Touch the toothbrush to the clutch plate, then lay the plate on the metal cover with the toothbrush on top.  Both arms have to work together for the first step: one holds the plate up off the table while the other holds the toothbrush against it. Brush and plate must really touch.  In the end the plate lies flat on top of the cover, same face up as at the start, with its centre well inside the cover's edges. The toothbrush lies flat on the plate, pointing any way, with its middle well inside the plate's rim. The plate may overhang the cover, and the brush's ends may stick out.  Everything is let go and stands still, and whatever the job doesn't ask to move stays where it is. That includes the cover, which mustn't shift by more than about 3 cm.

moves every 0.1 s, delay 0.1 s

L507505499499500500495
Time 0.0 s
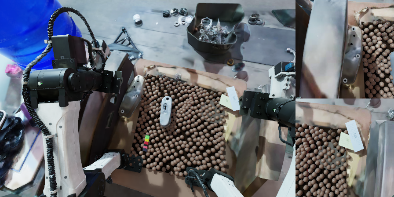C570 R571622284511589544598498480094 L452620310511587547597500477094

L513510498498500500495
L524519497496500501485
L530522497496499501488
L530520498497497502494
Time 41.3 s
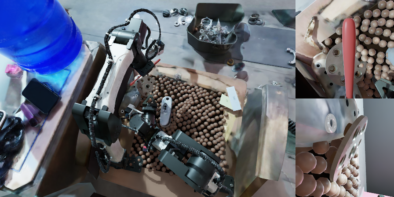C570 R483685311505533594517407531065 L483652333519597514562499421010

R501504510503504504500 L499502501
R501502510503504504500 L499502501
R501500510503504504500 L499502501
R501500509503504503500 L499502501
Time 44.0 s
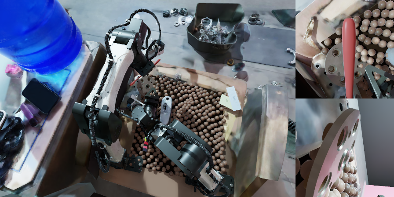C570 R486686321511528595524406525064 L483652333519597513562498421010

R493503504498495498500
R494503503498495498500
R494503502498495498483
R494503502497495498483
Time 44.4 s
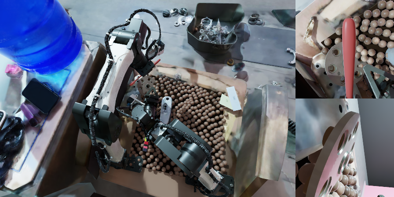C570 R486686322511528595524406525061 L483652333519597513562498421010

R495502502498495498490
R495501502498495498500
R495501501498496498500
R496500500499497498500
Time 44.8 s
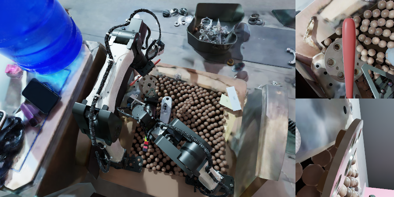C570 R485687322508530595522406527047 L483652333519597513562498421010

R497500500499498499483
R498499500499499499483
R499499500500500500491
hold
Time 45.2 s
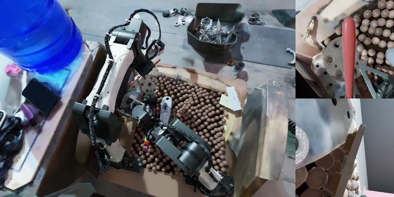C570 R484687323506530595521406528031 L483652333519597513562498421010

hold
hold
R501500499500500500481
R501500499500500500481
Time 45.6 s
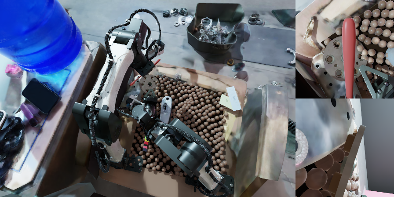C570 R484687323506530595521406528022 L483652333519597513562498421010

R501500499500500500490
hold
hold
hold
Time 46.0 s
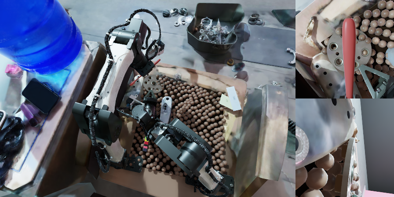C570 R484687323507530595521406528012 L483652333519597513562498421010

R501500499500500500488
R501499499500500500488
R501500499500500500494
R501500499500500500494
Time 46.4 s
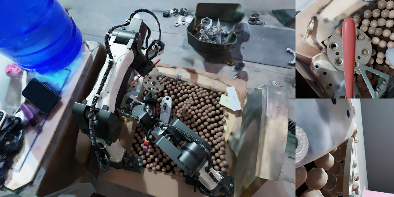C570 R484687323507530595521406528007 L483652333519597513562499421010

R501500499500500500494
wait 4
R501499500500502498494
R501498500499504495494
R502495501498507490494
R504493503497511484494
R505492503498512484494
R505491503499511485494
R505492502500509489514
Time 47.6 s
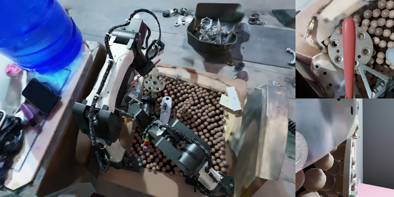C570 R485687323516532593511406531006 L483652333519597513562499421010

R504493502501507492510
R503494502502505495508
R502495502502504496500
R501495502502504497500
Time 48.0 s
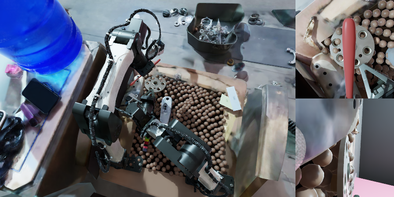C570 R486686323520532593508405531017 L483652333519597513562499421010

R500495502502504498500
R500495502502503498500
R499498501501502499514
R500501500500501499514
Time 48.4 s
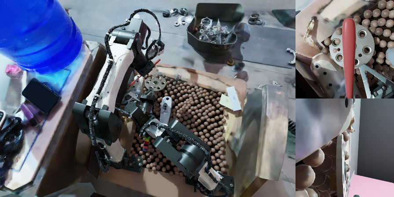C570 R486684324523530593508405529020 L483652333519597513562499421010

R499503500499500499508
R499504500
R500504500
R500504499
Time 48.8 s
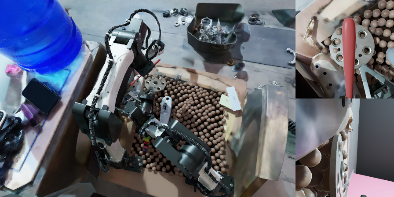C570 R486684324524530592507404529030 L483652333519597513562499421010

R500504499500500500515
R500503500500500500515
R500502500500500501508
hold
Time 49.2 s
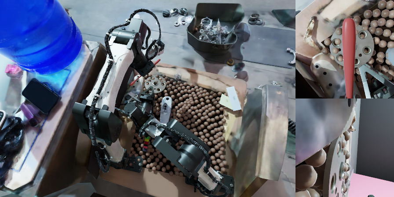C570 R486685324524530592506405530045 L483652333519597513562499421010

hold
hold
R499498500501500501517
R500498500500500501517
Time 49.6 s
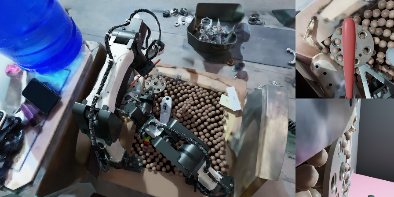C570 R486685324524530592506405530049 L483652333519597513562499421010

R500499500500500501509
hold
hold
hold
R500499500500500501516
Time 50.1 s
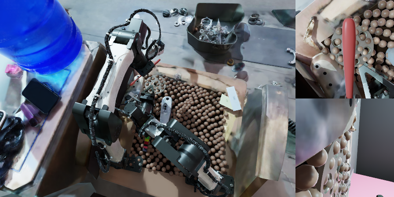C570 R486685324524530592506405530062 L483652333519597513562499421010

R500499500500500501516
R500499500500500501508
hold
hold
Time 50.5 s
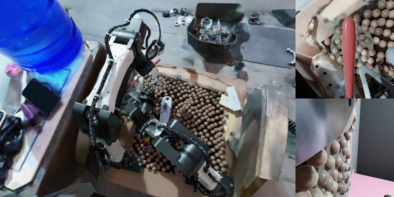C570 R486685324524530592507405529077 L483652333519597513562499421010

hold
R500499500500499500516
R499499500500499500516
R499500500500499499509
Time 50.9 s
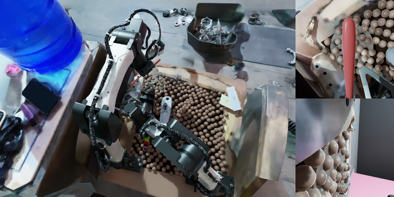C570 R486684324525529592508404528093 L483652333519597513562499421010

R499504499
R499504499
R499504499
R499504499
R499504499
R499504499
R500504499
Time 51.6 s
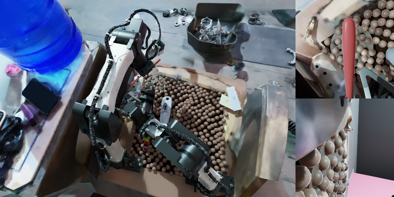C570 R486684324525529593508404528093 L483652333519597513562499421010

R500504499
R500504499
R500504499
R501504499
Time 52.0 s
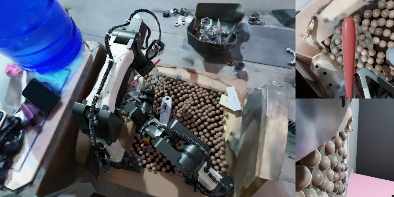C570 R486684324524529593507404528093 L483652333519597513562499421010

R501503499
R501503499
R501503499
R501503499
R501503499
R502503499
R503504499
R506504499
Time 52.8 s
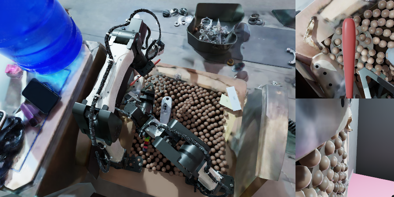C570 R486684324524529593508404527093 L483652333519597513562499421010

R509505500
R511505501
R510506502497500498500
R511506505497500498500
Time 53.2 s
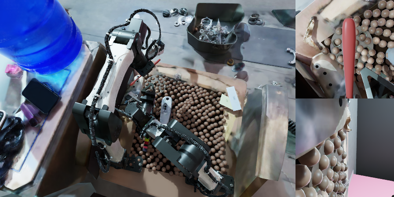C570 R486684323523527593509404526093 L483652333519597513562499421010

R511506508497500497500
R511506508497500497500
R511506508497501497500
R509506509497501498500
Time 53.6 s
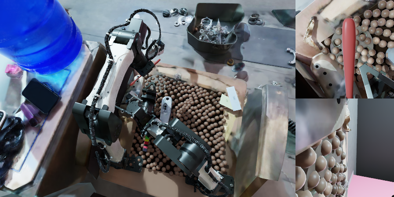C570 R487684325522528593509404527093 L483652333519597513562499421010

R508506508497501498500
R508506508497501498500
R507506508497501497500
R506506507497501497500
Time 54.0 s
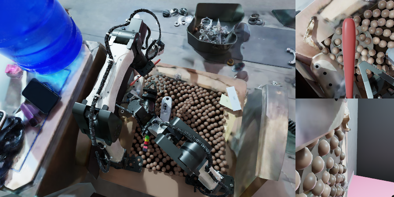C570 R488684326522528593509404527093 L483652333519597513562499421010

R506506506498501497500
R506506506498501497477
R505506505498501498477
R506502505499502498487
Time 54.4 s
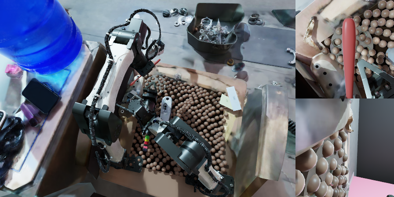C570 R488686327521530593507405529070 L483652333519597513562499421010

R504496505
R504496505
R502496504
R500496502501501500480
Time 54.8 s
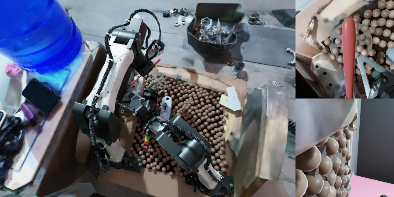C570 R490686328523531592506405530070 L483652333519597513562499421010

R499496501501501501480
R498494501502501502489
R498494501
R498493501
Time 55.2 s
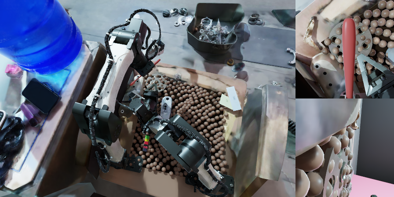C570 R490687328523531592505405531050 L483652333519597513562499421010

R498494501
R498494501502501502480
R499495500502501502480
R499495500502501502489
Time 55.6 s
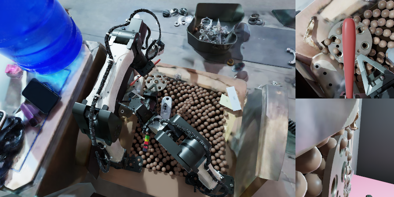C570 R489687328523531592506405531031 L483652333519597513562499421010

R500496500
R500496500
R500496500
R500496500501500501482
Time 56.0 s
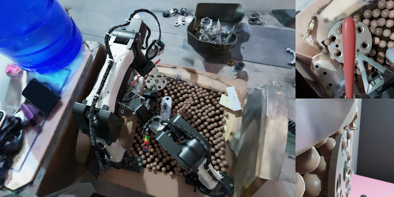C570 R490686328524531592506405530030 L483652333519597513562499421010

R500497500501500501482
R500497500501500501490
R500497500
R500497500
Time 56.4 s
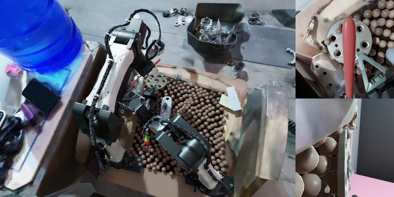C570 R490686328524531592506405530012 L483652333519597513562499421010

R500497500
R500497500501500501488
R500497500501500501488
R500498500501500500495
R500498500500500500495
